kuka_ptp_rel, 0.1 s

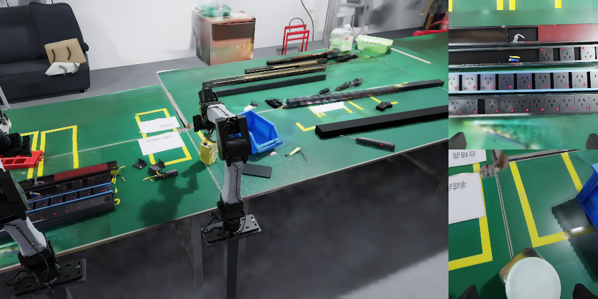R joints -3 85 70 -31 5 4, 415 -341 201, 69 -11 -72, -15 -99 0, 77. L joints 14 76 98 -84 6 10, 272 356 307, 48 1 -88, 2 -100 0, 95. Camera -720 -31 938, 76 -26 -59, -32 -95 1

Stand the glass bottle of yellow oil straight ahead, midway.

R: PTP_REL {A1 -0.09, A2 0.36, A3 -0.24, A4 0.65, A5 -0.06, A6 -0.06}
R: GRIP(76.2)
